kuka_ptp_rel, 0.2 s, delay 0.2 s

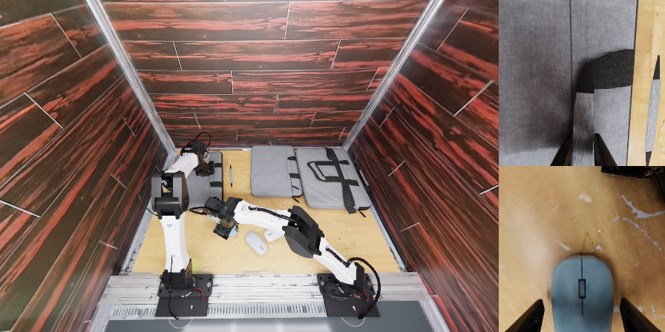R joints 66 141 119 -56 0 0, 217 172 25, 9 19 -98, 91 -41 0, 76. L joints 0 131 105 -45 10 -9, 515 280 44, 31 -17 -93, 9 -97 20, 19. Camera -46 59 801, 63 0 -78, -1 -100 -1

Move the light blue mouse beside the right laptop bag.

R: PTP_REL {A1 -0.07, A2 0.03, A3 0.04, A4 -0.02, A5 -0.01, A6 -0.06}
R: GRIP(76.7)
L: GRIP(0.0)
